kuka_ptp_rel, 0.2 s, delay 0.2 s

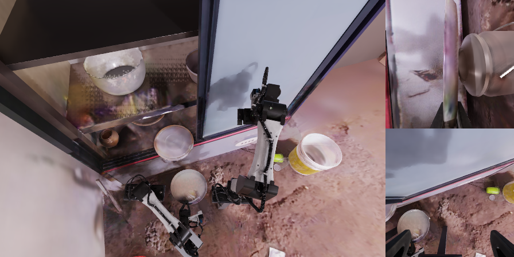R joints -13 76 99 -84 -6 -11, 272 -275 760, 49 -2 -87, -1 -100 1, 94. L joints -131 189 98 -71 -53 -76, -12 14 220, 98 -10 -19, -19 1 -98, 12. Camera -173 -33 1393, 52 2 -85, 3 -100 0

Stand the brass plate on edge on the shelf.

L: GRIP(0.0)
